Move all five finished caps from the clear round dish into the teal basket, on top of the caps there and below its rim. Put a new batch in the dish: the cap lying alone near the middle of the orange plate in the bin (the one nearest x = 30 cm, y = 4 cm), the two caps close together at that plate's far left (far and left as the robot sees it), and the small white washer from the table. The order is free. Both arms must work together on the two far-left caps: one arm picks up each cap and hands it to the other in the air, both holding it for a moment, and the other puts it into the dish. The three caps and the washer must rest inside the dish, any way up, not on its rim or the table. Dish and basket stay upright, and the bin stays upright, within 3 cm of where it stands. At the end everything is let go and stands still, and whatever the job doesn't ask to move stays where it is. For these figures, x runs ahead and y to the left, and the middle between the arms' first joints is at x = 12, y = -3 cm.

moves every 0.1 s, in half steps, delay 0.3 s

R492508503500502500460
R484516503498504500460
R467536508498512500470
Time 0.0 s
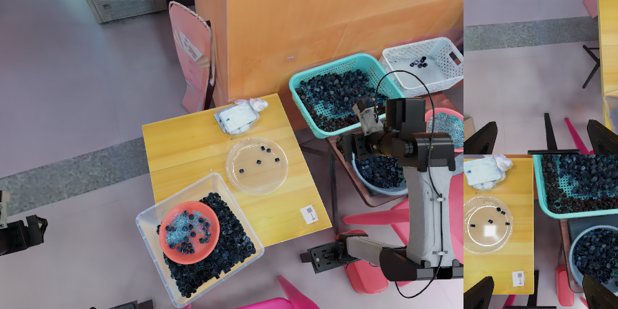C568 R582673327487588546597501524092 L367675273489589544597501523092

R453548511498518500487
R449556510496524498494
R453554509496528498500
R457554513498532498500
R457558515496532498500
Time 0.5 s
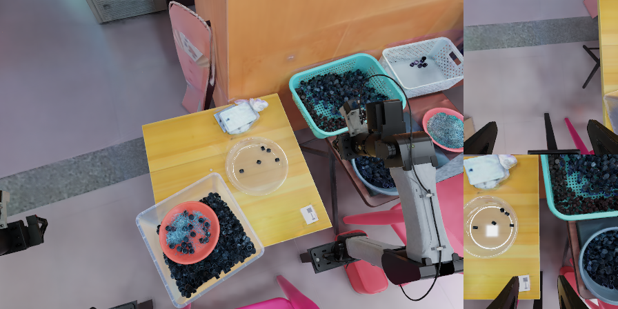C568 R573681329487589544597503522041 L367675273489589544597501523092

R455562517494532498500
R453564517494532498500
R453564517496532498500
R453564517496532496500
R453564517496530496500
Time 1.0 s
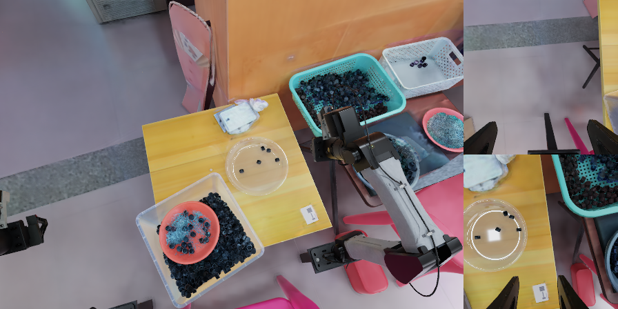C568 R561693331493590542600503509041 L367675273489589544597501523092

R451564520498530496500
R451562518498530498500
R451562518498530498500
R451564518498530496500
R449562520500528496500
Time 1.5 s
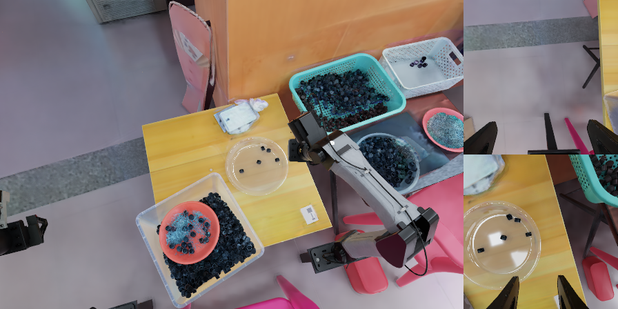C568 R548706334499592539600503495041 L367675273489589544597501523092

R447558522500528498500
R444548526504528500500
R440538532506526502500
R440532532508524503500
R452524530508520503500
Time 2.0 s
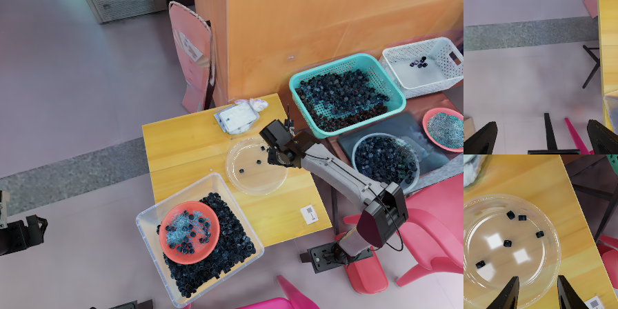C568 R538722335508595532598499480041 L367675273489589544597501523092

R462516525508518501500
R468510524508514501500
R470512522508512501500
R471514520508510501500
R473516520508508499500
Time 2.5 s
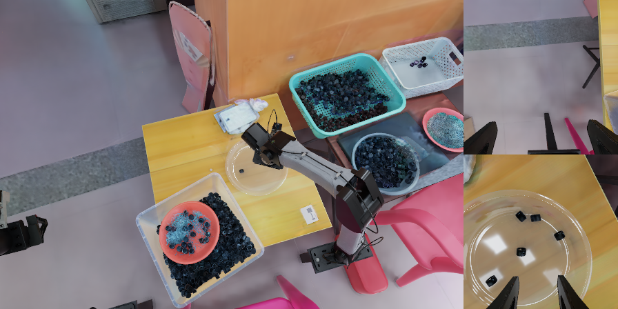C568 R530730338511595530595499469041 L367675273489589544597501523092

R477508520508506499500
R481506519508504499500
R483504519508502501500
R483506519508502501500
R485508517508500499500
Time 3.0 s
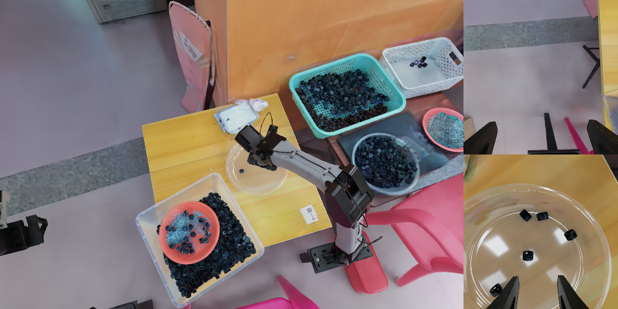C568 R527734338512595528594498465041 L367675273489589544597501523092

R489510513506500498500
R491512511506500498500
R493510511
R497508508
R498508506
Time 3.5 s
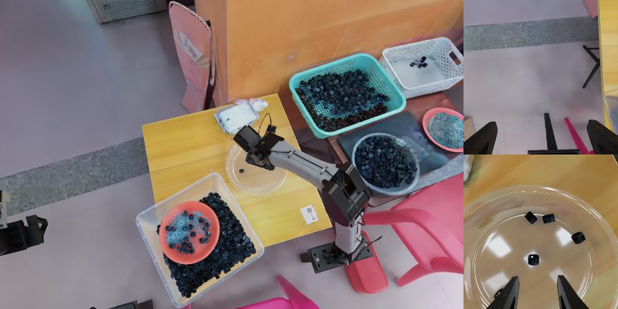C568 R525736340511595530594500465041 L367675273489589544597501523092

R498508504
R498508504
R498508504
R500506504
R500500504
R500498504
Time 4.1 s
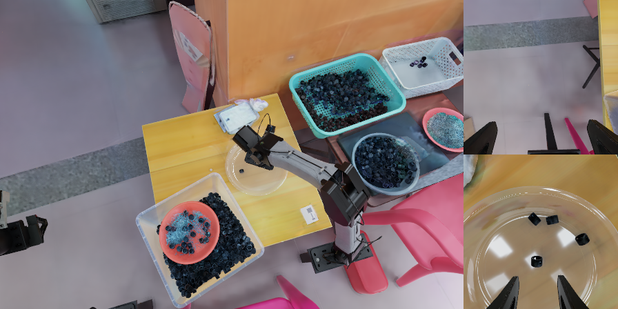C568 R525737340511594531594501465041 L367675273489589544597501523092

hold
hold
hold
hold
R496510502
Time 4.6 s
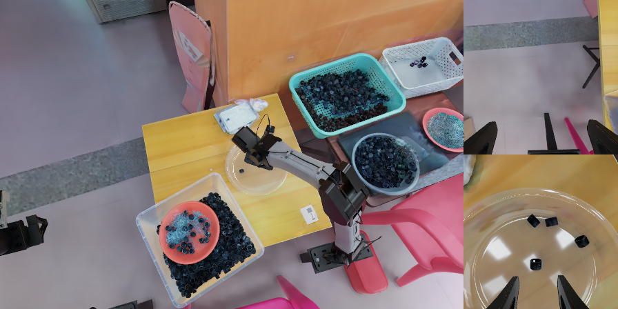C568 R525737341513594532593499464041 L367675273489589544597501523092

R494522504504500500500
R498532502
R508540493
R513534489496500494500
R513532489496500494500
R511528491
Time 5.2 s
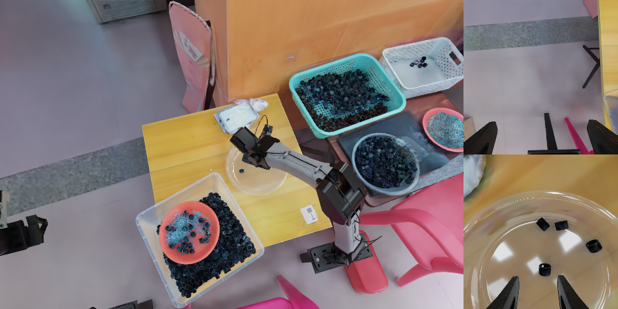C568 R523740343511593535594503465041 L367675273489589544597501523092

R513530489
R513526489
R513524489
R511524491
R509524491
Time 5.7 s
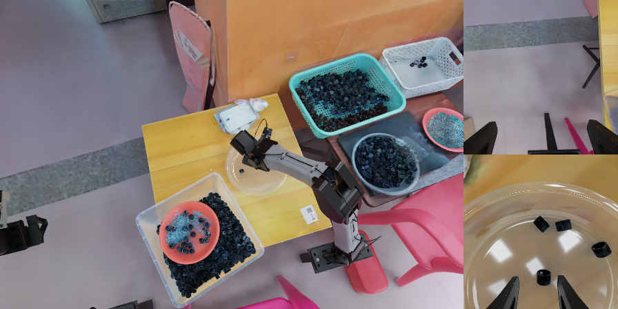C568 R523744342511593535594502465041 L367675273489589544597501523092

R510524493
R510518493496500496485
R510514493496500496485
R510510493498500498493
R510508493
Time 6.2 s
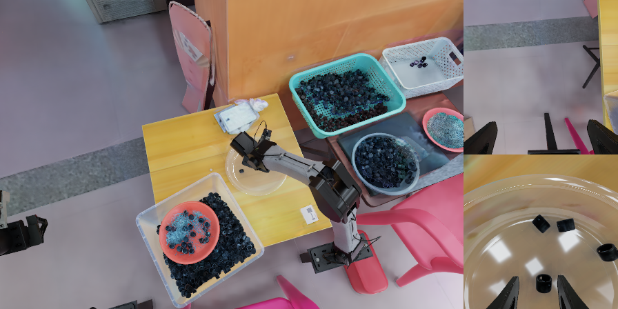C568 R523747342512593535594501465033 L367675273489589544597501523092

R510508493
R511506491
R508502493
R506500496
R504496498500500500480
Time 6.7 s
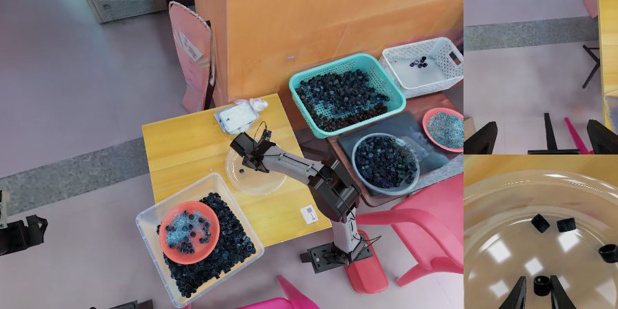C568 R523748342512593534594501465026 L367675273489589544597501523092

R502496500500500500480
R500494500500500500491
R500494500500502500492
R500494502500502500492
R498494502
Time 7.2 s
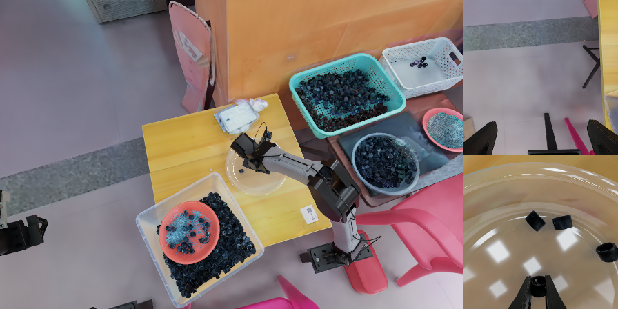C568 R524748341513593534594500465015 L367675273489589544597501523092

R498494502
R498494504
R498494504
R496494504
R496494504
R494494504
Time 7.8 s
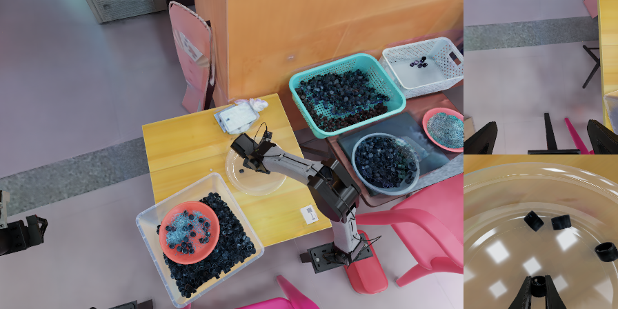C568 R524748341513593533593500464015 L367675273489589544597501523092

R494494504
R494494504
R496496504
hold
hold
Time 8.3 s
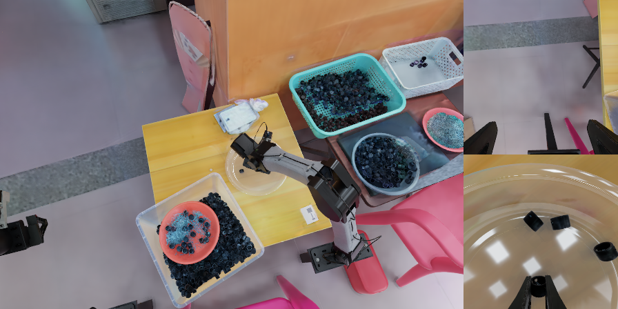C568 R524748341513593534593500464015 L367675273489589544597501523092

hold
R500486500
R500472500502498500490
R502430506506496500490
R507388512510494499490
R527362536518494503490
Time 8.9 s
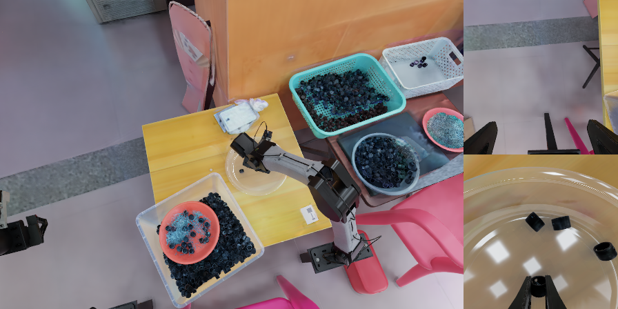C568 R524747341514593533593499464015 L367675273489589544597501523092

R546360557520492503490
R575380569518492497490
R592398576516490493490
R589414568511488491490
R583418560511486491490
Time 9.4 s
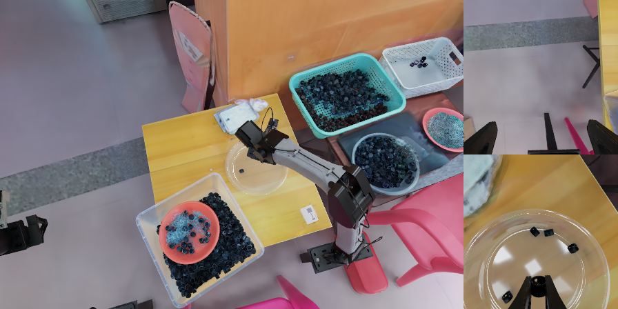C568 R530724347512591539594502465015 L367675273489589544597501523092

R572430555510486493490
R568440549510486493490
R566456547508488495490
R564466548506488496490
R564476552508488497490
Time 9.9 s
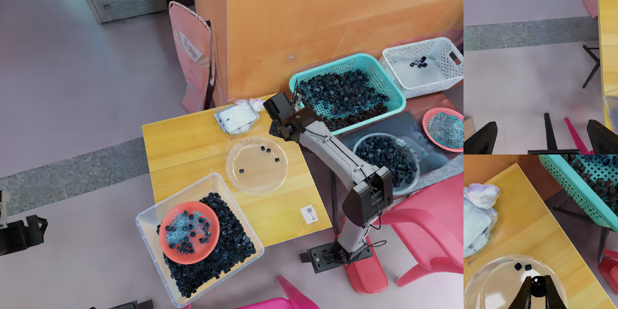C568 R547710360514587546595502468015 L367675273489589544597501523092

R562482556508486499490
R562492552506486500490
R562496552504486500490
R560502552504486498490
R558508556504486498490
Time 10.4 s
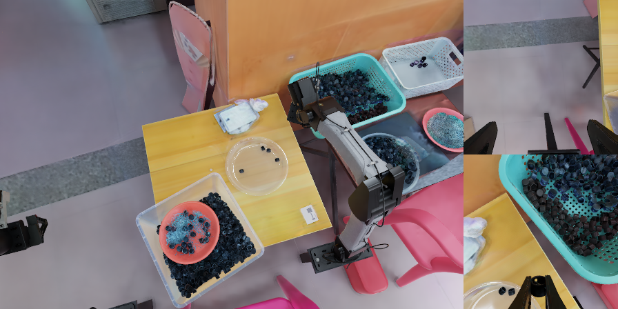C568 R563706371516585551595501469015 L367675273489589544597501523092

R558522556502486498490
R558536556500486498490
R556544556500486498490
R556544556500486498490
R556544554500486498490
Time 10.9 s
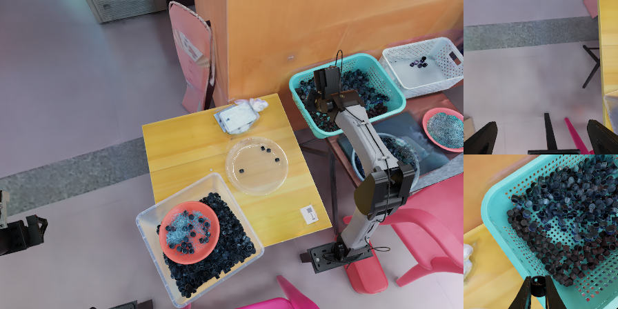C568 R577704382515581557596502472015 L367675273489589544597501523092

R556544556502486498490
R556544556502486498490
R556546556502486498490
R558546556502486500490
R558546556502488500490
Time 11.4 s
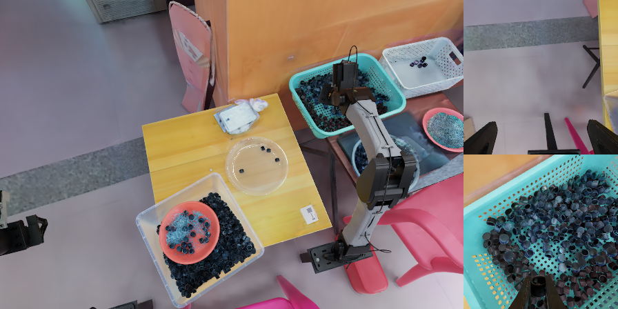C568 R591709392515578561597501474015 L367675273489589544597501523092

R558546556502488500490
R556546556502486500490
R556546556502486500490
R550542551502486500490
R537540539502488500490
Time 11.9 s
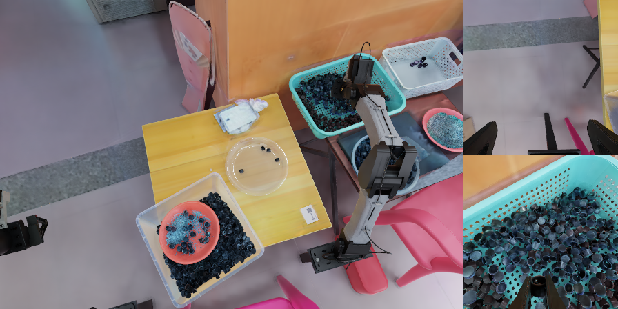C568 R605714403516575564597500476015 L367675273489589544597501523092

R524536532502488502490
R518534529502490502490
R518538527502490502490
R520544523500492502490
R517548519498492502490
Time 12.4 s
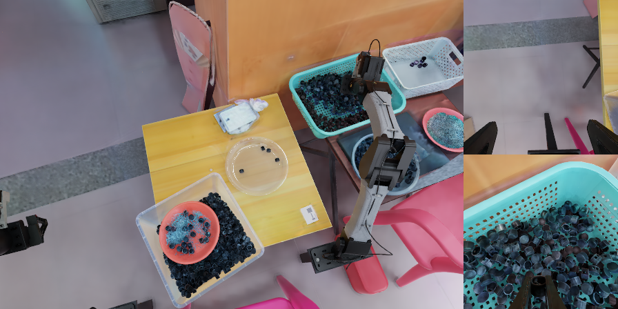C568 R614718410515574566598500479015 L367675273489589544597501523092

R513546515498492502490
R507542514498492502490
R505540512498494502490
R505540512498494502490
R505542510498494502490
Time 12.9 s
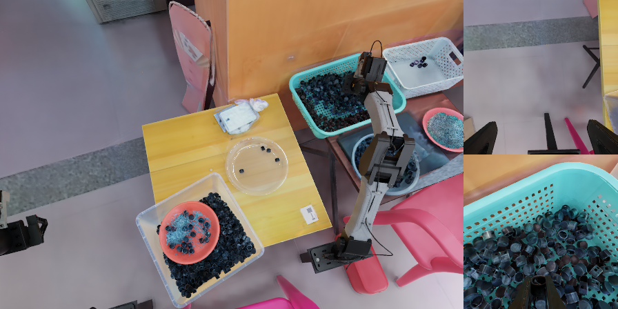C568 R617721413514573567598500480015 L367675273489589544597501523092

R505540510498494502490
R502540506498494502490
R502540504498494502490
R500540502496496502490
R500546498494496504490
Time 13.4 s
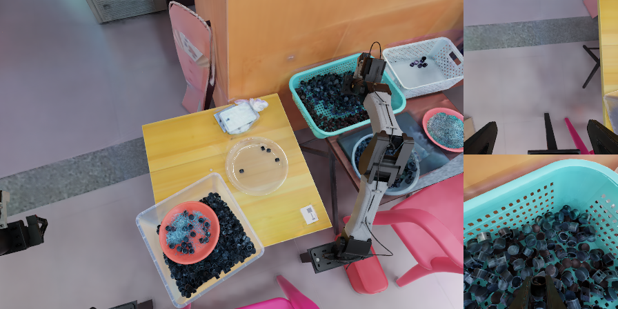C568 R617723414514572568598499480015 L367675273489589544597501523092

R500548496492496505490
R500548496492496505514
R500548496492496505511
R500542496494496502508
R500530496494496502500
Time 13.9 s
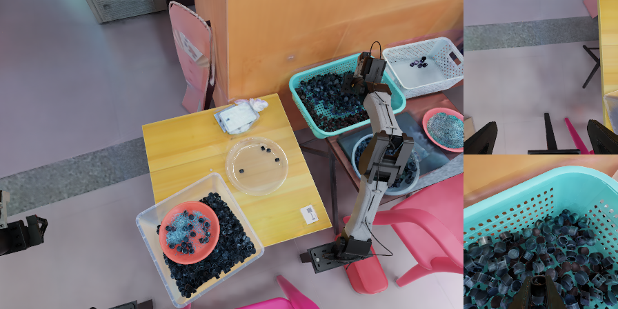C568 R617723415514571569598500481018 L367675273489589544597501523092

R498518496
R498508498
hold
hold
hold
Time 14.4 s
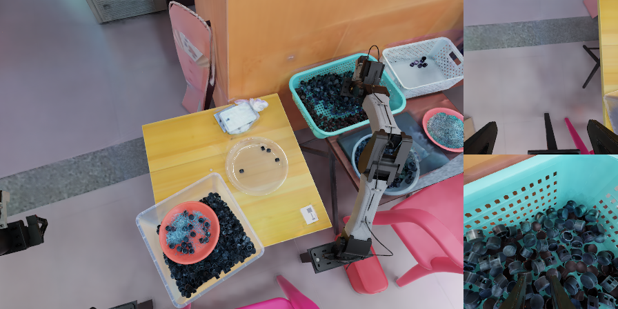C568 R617728415511573567598501482026 L367675273489589544597501523092

hold
hold
R502496502
R502496502
R502496502
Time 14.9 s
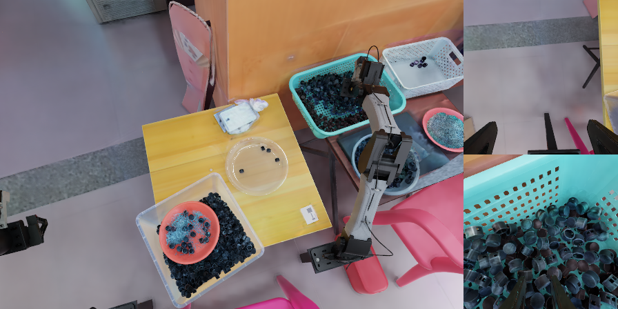C568 R617728414511574566598501483026 L367675273489589544597501523092

R502496502
R500496502
R500496502
R500496502
R500496502
R500496502
R500496502
R500496502
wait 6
R485468489496498498514
R468436476490494499514
R450424470490492499506
R438416470498490496500
R421420464500490496500
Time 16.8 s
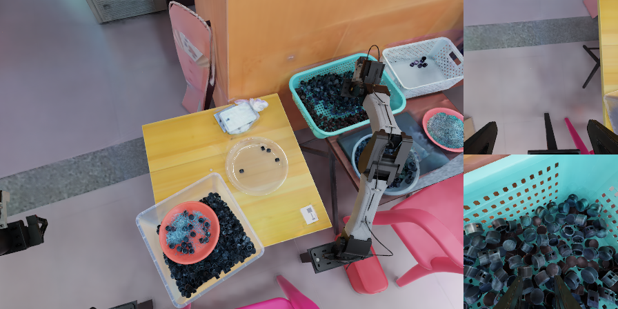C568 R617728411510579561598501483039 L367675273489589544597501523092

R417416456502490496500
R420426444498492496500
R425442437494494496500
R427452437490496497500
R425456437490496497500
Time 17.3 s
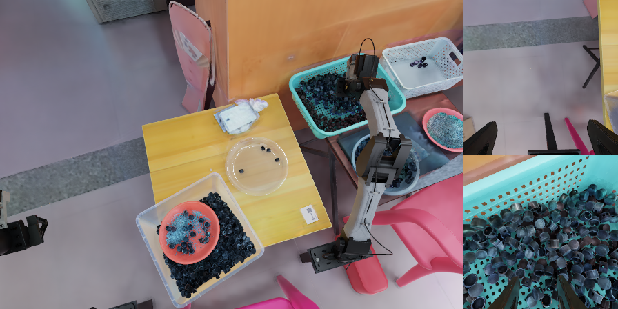C568 R604719405506582557600499490039 L367675273489589544597501523092

R425454439492496497500
R427452437494496496500
R429450437494498498500
R431452437492498499500
R429458437492498499500
